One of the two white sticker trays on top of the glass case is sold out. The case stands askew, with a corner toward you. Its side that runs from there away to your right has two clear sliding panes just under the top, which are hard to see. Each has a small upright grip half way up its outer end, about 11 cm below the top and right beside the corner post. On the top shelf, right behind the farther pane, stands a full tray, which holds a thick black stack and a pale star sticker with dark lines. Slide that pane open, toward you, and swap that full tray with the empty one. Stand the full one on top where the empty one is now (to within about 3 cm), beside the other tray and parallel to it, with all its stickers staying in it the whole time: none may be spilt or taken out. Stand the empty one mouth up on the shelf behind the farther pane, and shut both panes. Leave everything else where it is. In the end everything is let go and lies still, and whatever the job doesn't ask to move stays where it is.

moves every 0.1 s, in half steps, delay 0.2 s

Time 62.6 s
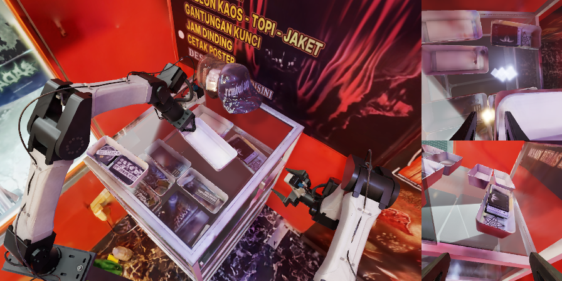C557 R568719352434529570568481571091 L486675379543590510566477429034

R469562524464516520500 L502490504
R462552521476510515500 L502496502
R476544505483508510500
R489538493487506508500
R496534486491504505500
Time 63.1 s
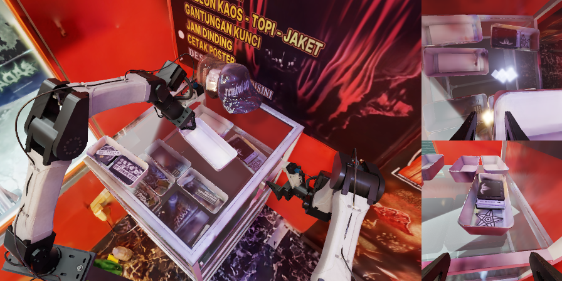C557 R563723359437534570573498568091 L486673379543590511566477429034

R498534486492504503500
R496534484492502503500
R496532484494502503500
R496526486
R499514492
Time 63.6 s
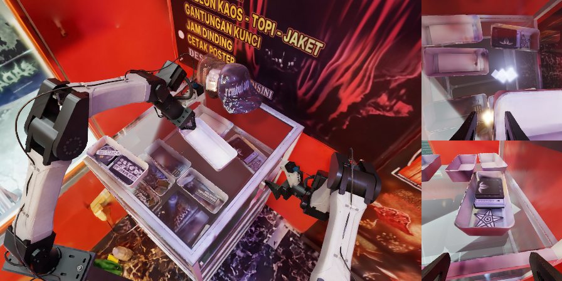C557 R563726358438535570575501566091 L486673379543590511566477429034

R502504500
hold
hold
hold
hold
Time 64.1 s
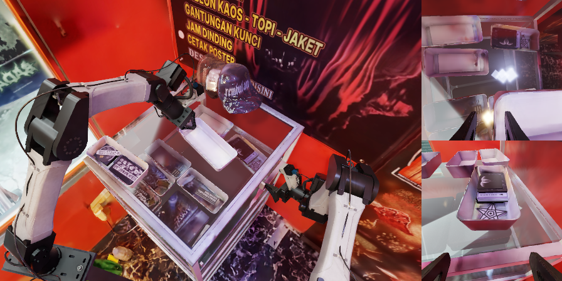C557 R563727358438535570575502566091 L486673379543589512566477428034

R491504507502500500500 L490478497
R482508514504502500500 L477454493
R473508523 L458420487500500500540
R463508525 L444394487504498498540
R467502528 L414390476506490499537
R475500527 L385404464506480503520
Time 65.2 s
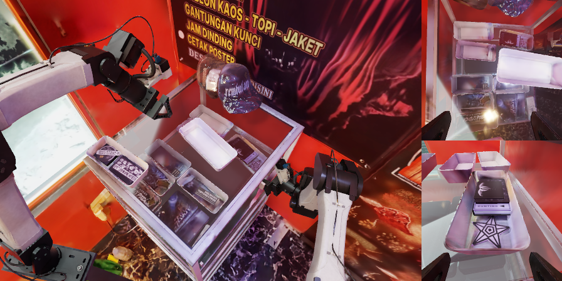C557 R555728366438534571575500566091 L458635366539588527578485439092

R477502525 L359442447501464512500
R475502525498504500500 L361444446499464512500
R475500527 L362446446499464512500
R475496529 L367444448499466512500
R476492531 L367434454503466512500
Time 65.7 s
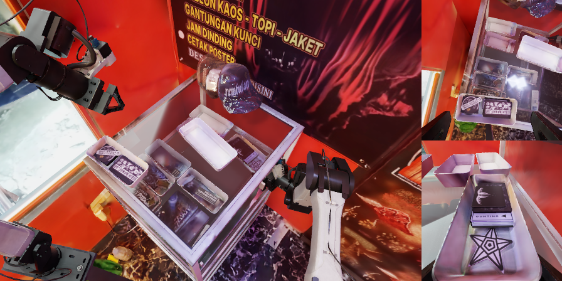C557 R551728371439534572576500565091 L433617355528588538589491456092

R477490529 L379428462507470511500
R477490527 L387430465507474511500
R484492520 L414452476503484510500
R490492515 L436472486501490508500
R495492511 L463496496497496506500
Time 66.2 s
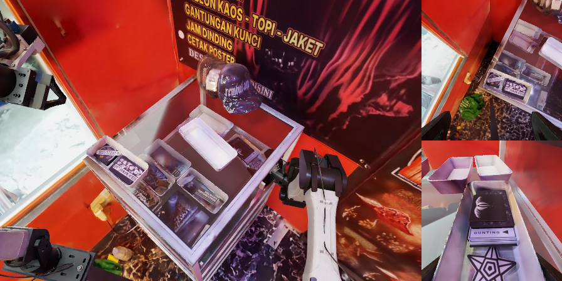C557 R547728375439534572576500565091 L408599344513586549598497479092

R497492508 L480508500495500505500
R495492509500502500478 L490514501493502505500
R495492509500500500478 L490514503492502503500
R495492507500500498484 L490514503492500503500
R497492506502500498484 L491516505492500503500
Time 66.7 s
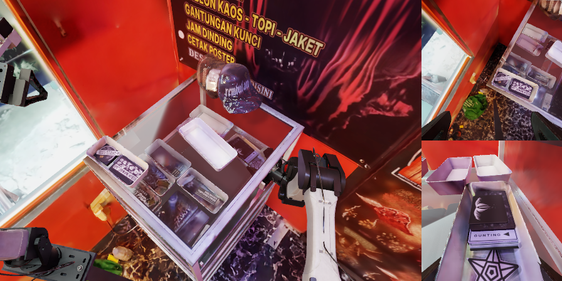C557 R547728376440534572577501564086 L406597344511586550598499480092

R499492506502500500484 L493516505494500501500
R498492504 L495514507494500501500
R498492504 L497512504
R504484502 L500510502
R508476499500498500490 L500506500
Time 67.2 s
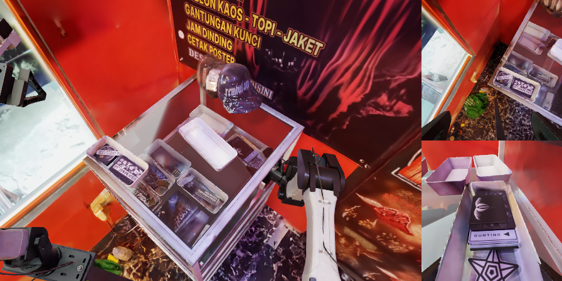C557 R547728376440534572577501564086 L405599344510587548598499480092

R510470497
R511468495
R512472497506496499490
R512472501508496499490
R510474501508496499490
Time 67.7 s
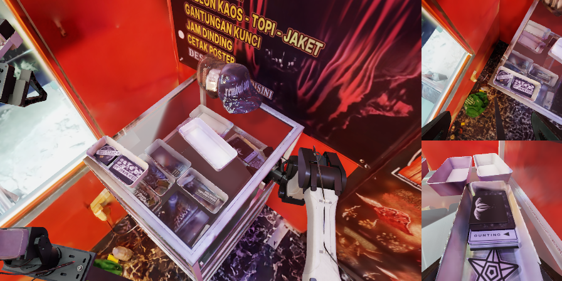C557 R547727375440536571577503564086 L405599344510587547598499480092

R508472501508496499490
R508472501506496499490
R508474501506496499490
R508476503508496499490
R506484501506496499490
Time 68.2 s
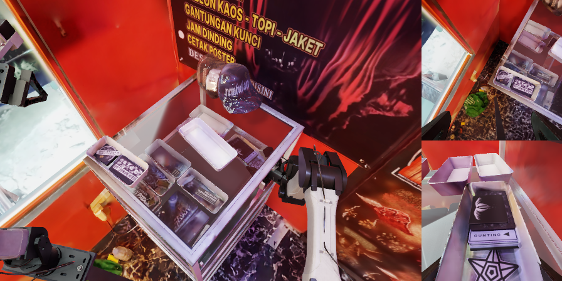C557 R547726375440536571577502564086 L405599344510588547598499480092

R502492498
R498498496
R496498498
hold
hold
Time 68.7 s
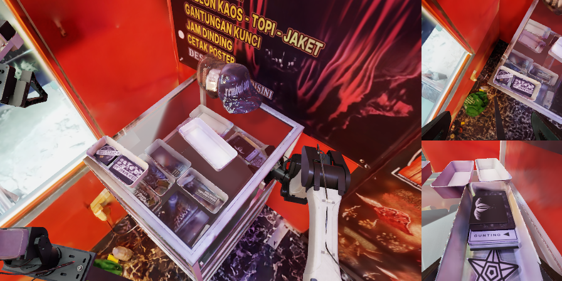C557 R548724375438535571575500566086 L405599344510588547598499480092

hold
R518498486
R539498469
R573496441
R599492421
R607480402502500500490
R602468393
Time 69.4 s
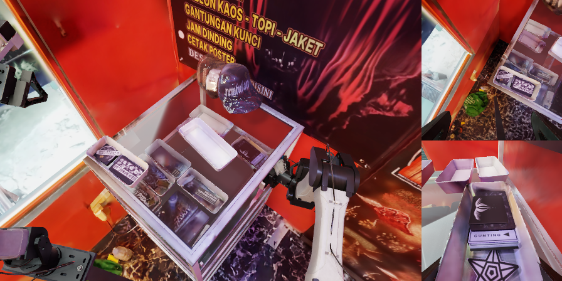C557 R558723367440536572577502564086 L405599344510588547598499480092

R583444387506496499490
R569424389510496497490
R559412388512498497490
R557410390513498494490
R553404393513498494490
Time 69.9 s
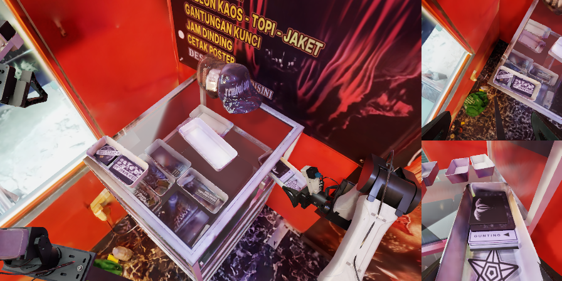C557 R579711343444538574581508558086 L405599344510588547598499480092

R550396397517498492490
R531374422521496487490
R515360440524494483490
R491350461520494485490
R477350475517494490490
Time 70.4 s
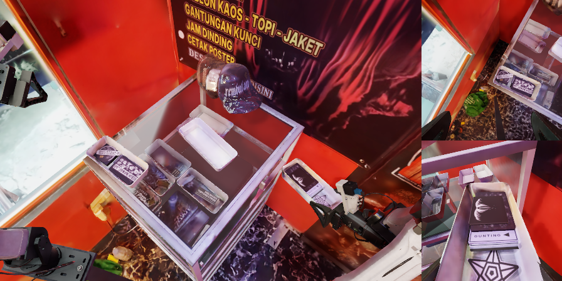C557 R590687323447538576584509554086 L405599344510588547598499480092

R462356483512494497490
R452362484508494503490
R427392493505492505490
R402418504503490508490
R363458515496486517490
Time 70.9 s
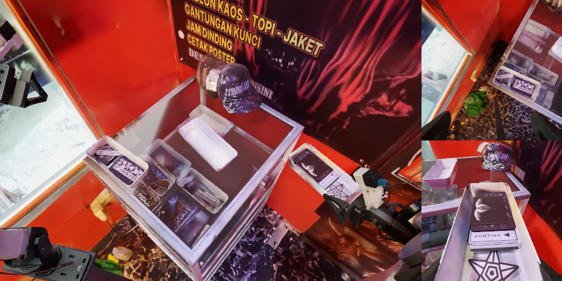C557 R582653319448537577581493558086 L405599344510588547598499480092

R347486521489486524490
R335508520478488531490
R337522520468492534490
R343528521461494531490
R350534522459498527490
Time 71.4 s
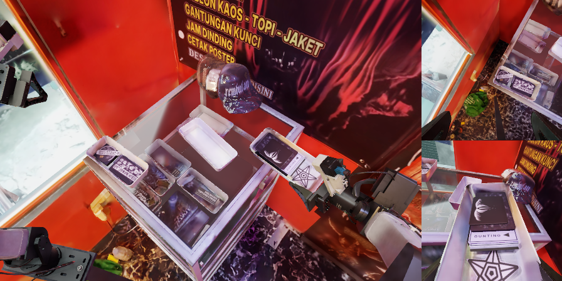C557 R552646324437531571569481570086 L405599344510588547598499480092

R356536528462500519490
R361538533465502514490
R364548539467502508490
R365550547470504504490
R367542569478506501490
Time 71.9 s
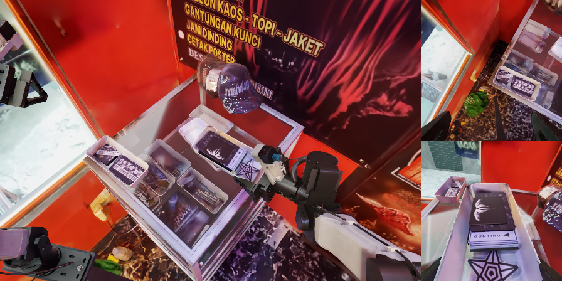C557 R514649327423532555557496582086 L405599344510588547598499480092

R370534588488508501490
R387546596490512499490
R401562595490514499490
R429558581492516499490
R448548567494516499490
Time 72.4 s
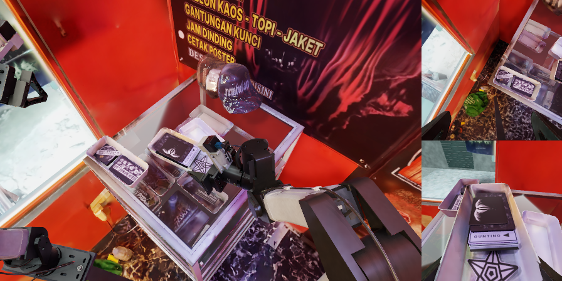C557 R488656339421535550553500585086 L405599344510588547598499480092

R472530548494514499490
R484520536496510498490
R491516529496508498490
R493520525496508498490
R495522523496508498490
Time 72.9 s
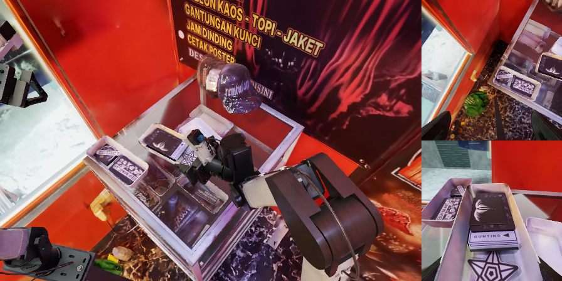C557 R484658343422535552556500583086 L405599344510588547598499480092

R494524521494508499490
R494520515496506498490
R495510509
R497502504
hold
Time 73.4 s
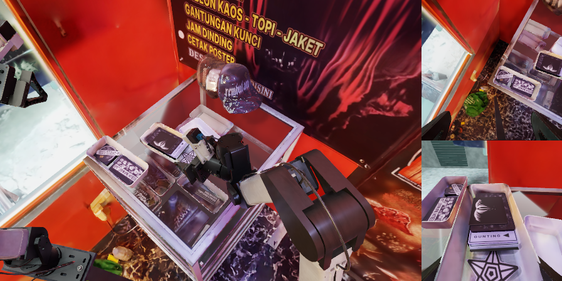C557 R483661345424537554558501581086 L405599344510588547598499480092

hold
hold
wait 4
R481502510500504500490
R460504519500510500490
R439506530500518500490
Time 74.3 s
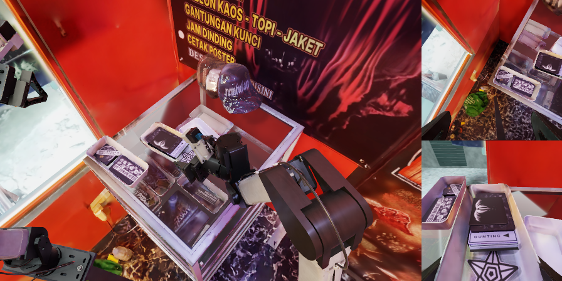C557 R482661346425537555559501581086 L405599344510588547598499480092

R432508536498524500490
R441512541498526500490
R453518544498526500490
R473526540498522498490
R484532534496516497490
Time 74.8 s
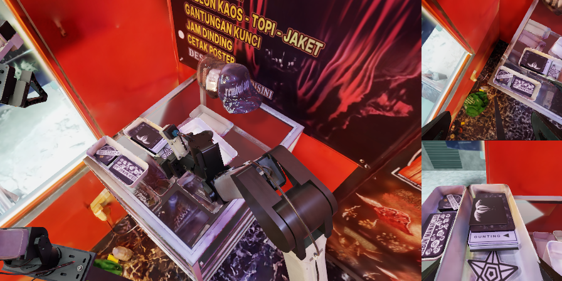C557 R465663352429535561565500576086 L405599344510588547598499480092

R489530529498510496490
R487526526498506498490
R485522522498500498490
R482520520498494498490
R482520518500490498490
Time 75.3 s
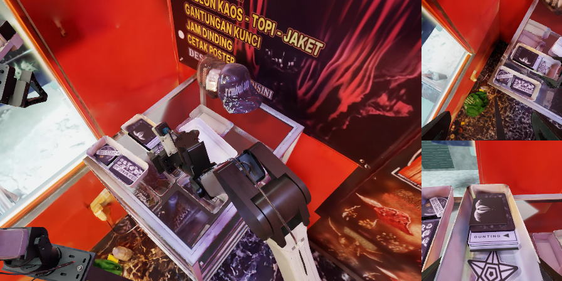C557 R462668357432536564568500573086 L405599344510588547598499480092

R482520516500488500490
R490524513500490498490
R493526509500492498490
R500522504500494496490
R506520501498496496490
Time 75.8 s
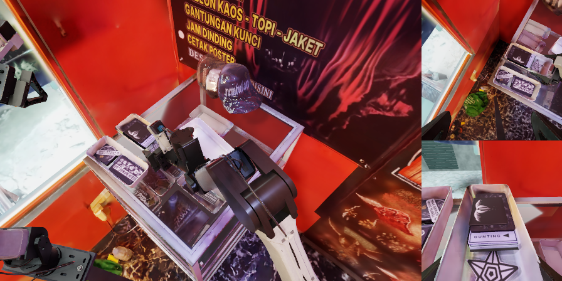C557 R457670360429535560565501576086 L405599344510588547598499480092

R508520499
R508520499
R510518501
R510520501
R510518499
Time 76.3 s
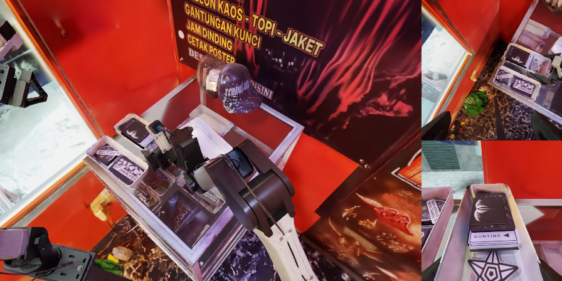C557 R456671360428535560564501577086 L405599344510588547598499480092

R508518499
R508516499
R508516497
R506514497
R506514497
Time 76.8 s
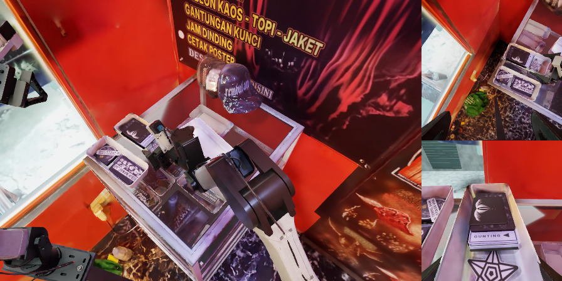C557 R456671361427535559563500578086 L405599344510588547598499480092

R506512497
R506510497
R504508500
R504508500
R504506498
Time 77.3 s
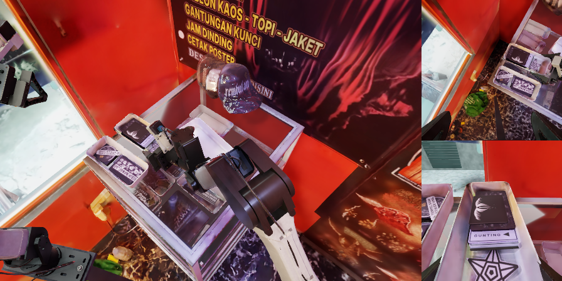C557 R457672360427536559563501578086 L405599344510588547598499480092

R502504498
R502504500
R502504500
hold
R502504498
hold
R502502500
R502502500
R502502500500500500514
R502502500500500498507
R502502498500500498505
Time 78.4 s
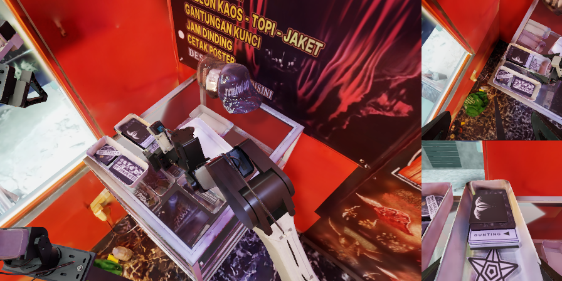C557 R457673360428537558563501578089 L405599344510588547598499480092

R498492500
R496484502
R496484502
R498466500
R500446498
R509432491
R517408488507500505500
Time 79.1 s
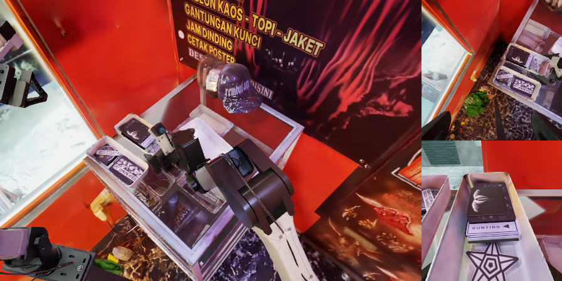C557 R458676359429541557564502577091 L405599344510588547598499480092

R545404472509500507500
R570410459511500507500
R601430451509504507500
R619442451509504507500
R629454452509506505500
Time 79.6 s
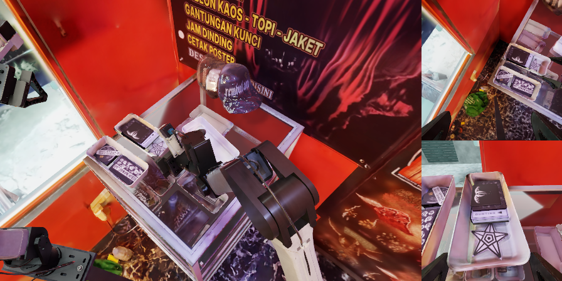C557 R471668352431541560566502575091 L405599344510588547598499480092

R631458452509506505500
R627460450509506505500
R625462449511506505500
R619466451511504505500
R615470450511502505500
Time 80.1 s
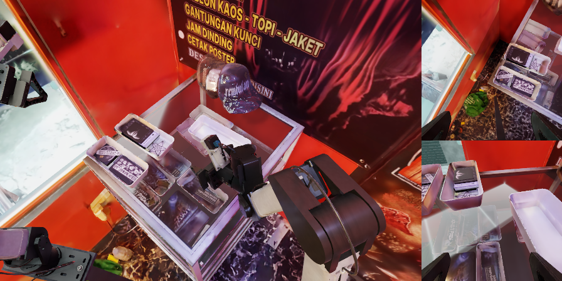C557 R503666342439541567575503566091 L405599344510588547598499480092

R587490455511498505500
R557506457510492503500
R519526472508488501500
R494546481502488502500
R478540501500490502500
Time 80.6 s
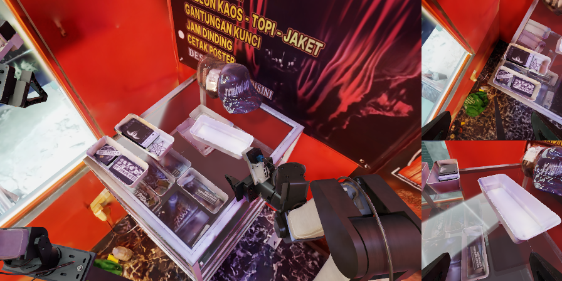C557 R523667335443536573579501561091 L405599344510588547598499480092

R469526514498492502500
R474502517502494502500
R477484523508494501500
R486480520508498503500
R488482518508498503500
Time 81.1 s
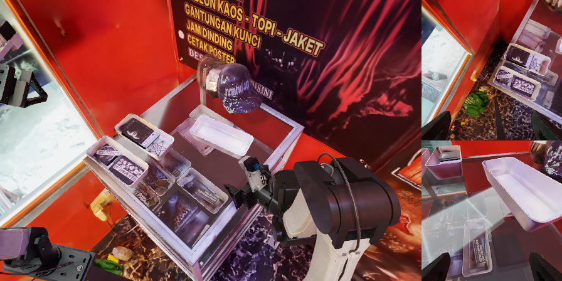C557 R521675334441539570577503564091 L405599344510588547598499480092

R488482516506498503500
R488484516506496501500
R490486513
R493490507
R496494502
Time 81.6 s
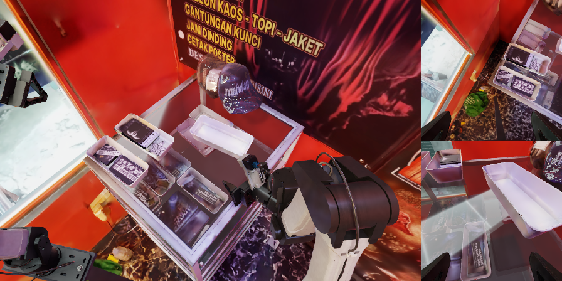C557 R520673336440537571577501564091 L405599344510588547598499480092

R498496500
R498496500
R498496500
R500496500
R500496500
R498496500
R498496500
R500496500
R500496500
R500496502
R500496502
